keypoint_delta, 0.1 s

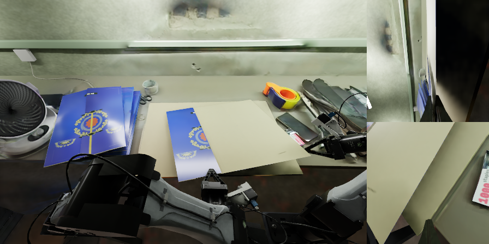R 439 512 307, -68 70 23, 69 49 54, 0. L 76 486 213, 6 24 97, 3 97 -24, 5. Camera 578, -2 75 66, 100 2 0

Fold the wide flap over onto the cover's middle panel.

R500500500 L494491501500494501500504498
